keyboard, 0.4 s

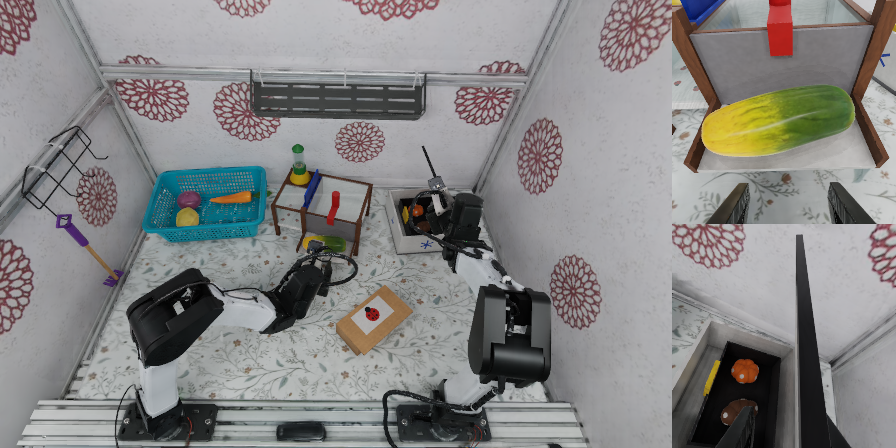R 295 670 634, 2 35 94, 89 -43 14, 36. L -33 789 516, 26 37 89, 96 3 -29, 50. Camera 881, 1 77 64, 100 -2 0

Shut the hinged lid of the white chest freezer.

R> a56 f50 s3 q8 l20 x1 L> d1 x1
